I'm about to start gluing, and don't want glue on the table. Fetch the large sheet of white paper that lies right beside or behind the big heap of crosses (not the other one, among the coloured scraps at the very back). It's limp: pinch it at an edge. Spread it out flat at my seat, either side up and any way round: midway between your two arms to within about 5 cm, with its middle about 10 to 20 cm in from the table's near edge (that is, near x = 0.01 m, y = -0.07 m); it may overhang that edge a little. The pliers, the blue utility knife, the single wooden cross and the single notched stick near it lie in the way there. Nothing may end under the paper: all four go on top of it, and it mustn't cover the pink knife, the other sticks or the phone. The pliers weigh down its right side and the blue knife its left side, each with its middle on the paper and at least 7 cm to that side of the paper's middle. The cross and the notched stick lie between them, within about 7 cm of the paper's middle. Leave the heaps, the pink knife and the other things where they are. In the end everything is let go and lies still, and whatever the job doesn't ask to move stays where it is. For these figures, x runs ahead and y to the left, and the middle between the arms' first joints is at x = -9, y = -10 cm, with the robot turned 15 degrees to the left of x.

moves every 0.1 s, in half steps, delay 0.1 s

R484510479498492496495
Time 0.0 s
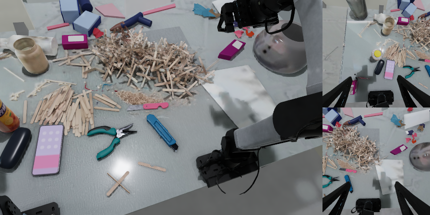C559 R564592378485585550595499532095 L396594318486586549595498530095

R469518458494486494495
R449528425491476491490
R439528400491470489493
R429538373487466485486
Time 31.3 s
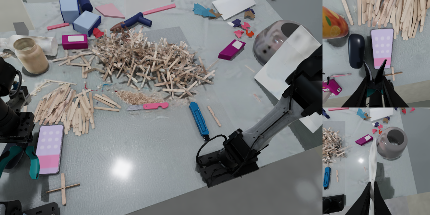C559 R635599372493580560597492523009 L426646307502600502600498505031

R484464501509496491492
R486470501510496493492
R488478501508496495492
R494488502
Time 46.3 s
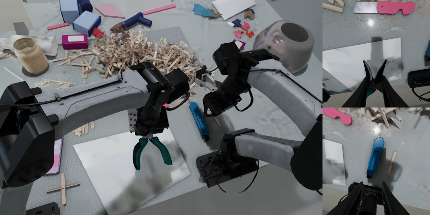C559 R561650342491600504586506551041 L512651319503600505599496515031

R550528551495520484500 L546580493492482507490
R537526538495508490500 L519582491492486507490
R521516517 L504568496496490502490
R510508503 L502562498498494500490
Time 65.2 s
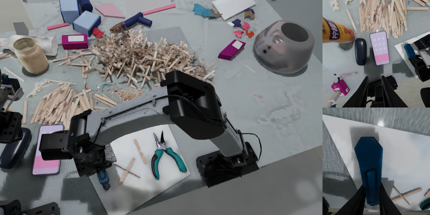C559 R473670297499600502589500545027 L425634305503599515600499492029

R502500494
R502500494
R502500496
R502500494502500498522
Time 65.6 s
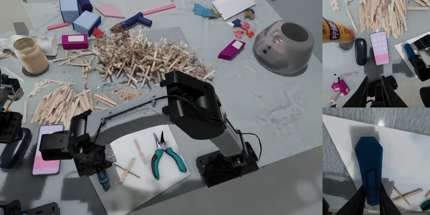C559 R473670297499600502589500545027 L425634305503599515600499492029

R502498496502500498522
R502498496502500498517
hold
hold
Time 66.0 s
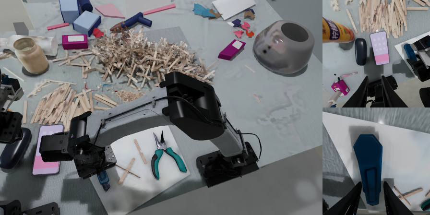C559 R474670297500600502589499545047 L425634305503599515600499492029

hold
hold
hold
hold
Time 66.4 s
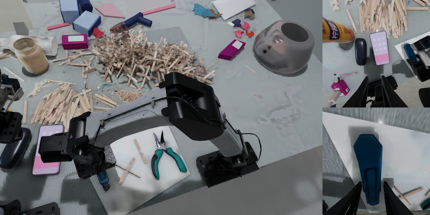C559 R474670297500600502589499545047 L425635305503599515600499492029

R498474500
R498450500
R500416506
R509394509
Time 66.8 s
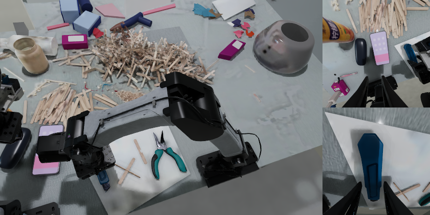C559 R473667296501600503589498546047 L425635305503599515600499492029

R538376531
R564364552502502506500
R596380579505500508500
R619412602506500506500
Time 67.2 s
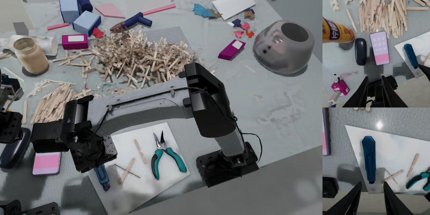C559 R477652299500600502589499545047 L425635305503599515600499492029

R634446613510498501500
R628462613510496503500
R622464610513492507500
R620462608513492509500
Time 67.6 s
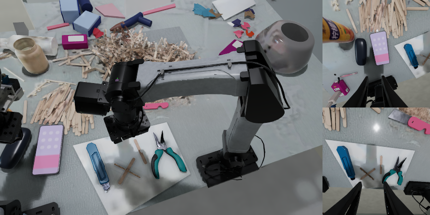C559 R497643316500600505591498542047 L425635305503599515600499492029

R616464604513490509500
R613466600513488507500
R605474589510488505500
R598478577510486503500
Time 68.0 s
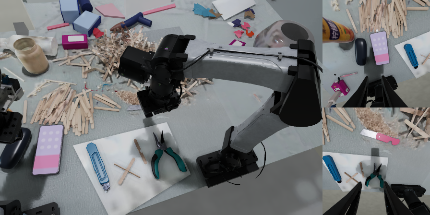C559 R515638333496600509592500540047 L425635305503599515600499492029

R583482562508486503500
R572484551508484501500
R555488536508486501500
R544492527506486502500
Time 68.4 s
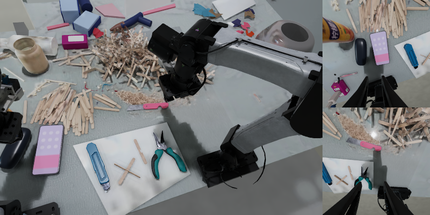C559 R528635343495599512591500540047 L425635305503599515600499492029

R527496514506490502500
R517496507504492504500
R510498501504494504500
R510498501504496504500
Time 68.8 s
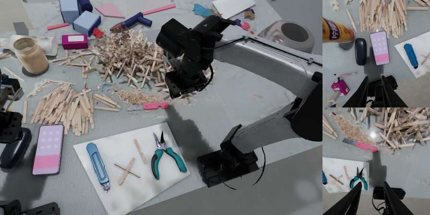C559 R531634346495599512590499544047 L425635305503599515600499492029

R510498501504498504500
R508496501504498504500
R506496504504498504500
R500498504
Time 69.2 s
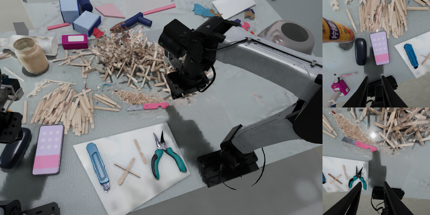C559 R532634346495599513589499545047 L425635305503599515600499492029

hold
hold
hold
hold
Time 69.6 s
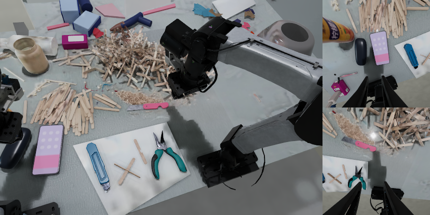C559 R532634346494599513589499546047 L425635305503599515600499492029

hold
hold
hold
hold
hold
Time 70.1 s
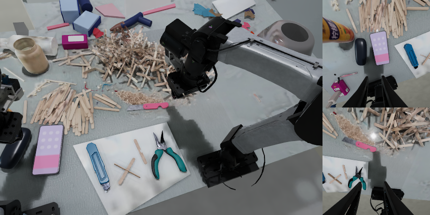C559 R532634346494599514589499546047 L425635305503599515600499492029

hold
hold
hold
hold
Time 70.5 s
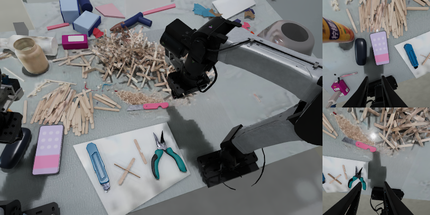C559 R532634346494599514589499546047 L425635305503599515600499492029

hold
hold
hold
hold
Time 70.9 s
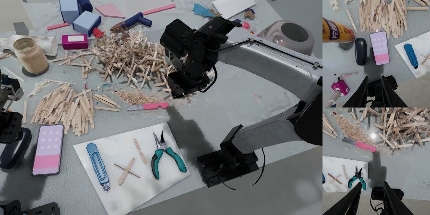C559 R532634346494599514589499546047 L425635305503599515600499492029

done
